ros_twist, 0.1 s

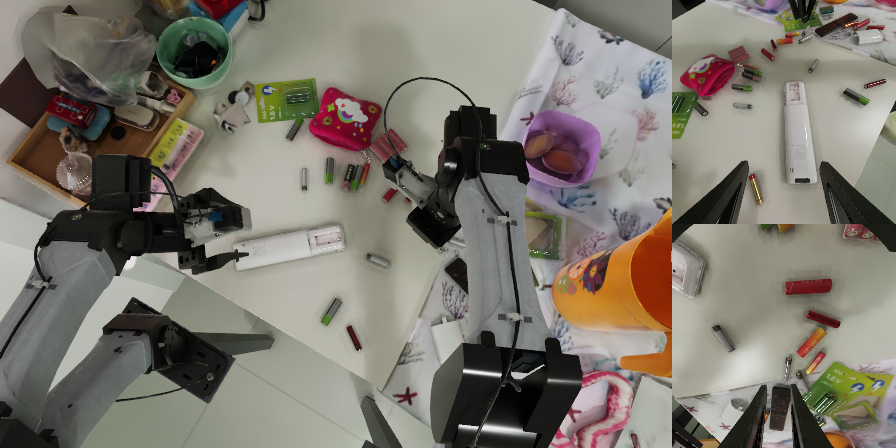R 384 -53 71, -6 4 -100, 96 -27 -7, 25. L 219 210 94, 50 -53 -68, -79 -61 -10, 73. Camera 155 -8 758, 22 13 -97, 49 -87 0

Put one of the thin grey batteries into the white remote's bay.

right_twist: {linear: {x: -0.034, y: -0.019, z: -0.058}, angular: {x: -0.02, y: 0.15, z: 0.00}}
right_gripper: {position: 0.024}
left_twist: {linear: {x: -0.024, y: -0.004, z: -0.059}, angular: {x: -0.04, y: 0.11, z: 0.02}}
left_gripper: {position: 0.072}
